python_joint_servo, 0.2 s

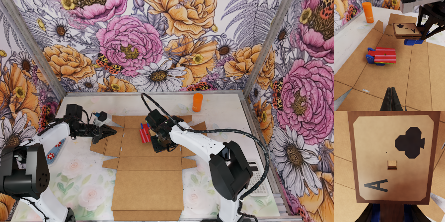R joints 40 105 84 -53 3 20, 317 -51 114, 25 13 -96, 33 -94 -4, 42. L joints 1 101 68 -36 60 62, 372 168 151, 21 -86 -47, -97 -26 4, 0. Camera -119 -69 897, 63 -1 -77, -2 -100 0
right.servo_j([0.694, 1.836, 1.471, -0.932, 0.053, 0.356])
right.gripper.move(0.042)
left.servo_j([0.025, 1.767, 1.192, -0.620, 1.045, 1.090])
left.gripper.move(0.000)

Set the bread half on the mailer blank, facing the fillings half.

right.servo_j([0.751, 1.883, 1.463, -0.847, 0.101, 0.476])
right.gripper.move(0.032)
left.servo_j([0.024, 1.779, 1.205, -0.645, 1.062, 1.098])
